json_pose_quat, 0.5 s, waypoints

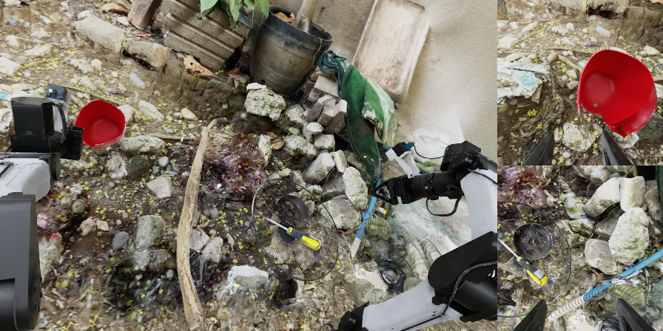R 301 -485 243, 49 9 -87, 18 -98 0, 70. L 558 278 156, 85 -17 -50, -20 -98 0, 46. Camera 2 198 725, 56 -44 -70, -27 -90 34
{"right": {"position": [0.301, -0.485, 0.243], "rotation": [0.022, -0.962, -0.089, -0.258], "gripper": 0.070}, "left": {"position": [0.558, 0.278, 0.156], "rotation": [0.049, 0.861, -0.085, 0.500], "gripper": 0.046}}

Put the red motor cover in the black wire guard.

{"right": {"rotation": [0.021, -0.962, -0.089, -0.259]}, "left": {"position": [0.595, 0.273, 0.129], "rotation": [0.048, 0.843, -0.077, 0.530]}}
